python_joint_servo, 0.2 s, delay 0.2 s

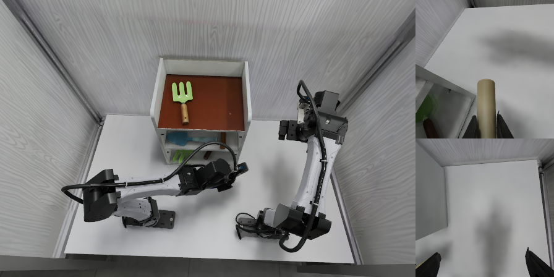R joints -14 78 99 -84 -5 -11, 277 -280 309, 46 -1 -89, -2 -100 0, 92. L joints -67 70 42 -10 -10 10, 172 -90 161, 47 -64 -61, -88 -41 -24, 19. Camera -155 0 976, 50 3 -87, 9 -100 2
right.servo_j([-0.237, 1.363, 1.729, -1.474, -0.087, -0.196])
right.gripper.move(0.092)
left.servo_j([-1.172, 1.225, 0.730, -0.181, -0.173, 0.179])
left.gripper.move(0.019)

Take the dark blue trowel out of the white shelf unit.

left.servo_j([-0.977, 1.396, 0.571, 0.100, 0.332, 0.344])
left.gripper.move(0.014)
